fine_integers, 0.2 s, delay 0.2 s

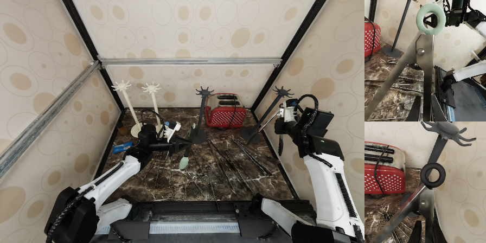R 328 -418 339, 83 -28 -48, -16 -95 28, 13. L 239 31 282, 8 -99 -9, -88 -11 47, 11. Camera -54 65 795, 64 -2 -77, -1 -100 1
32814,-41798,33938,24518,-103,13801,1326,23864,3107,28237,15240,-8359,8729,1128

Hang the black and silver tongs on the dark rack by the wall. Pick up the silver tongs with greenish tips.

35254,-43059,37603,23024,-44,15732,0,23352,756,32150,12853,-8783,9624,0
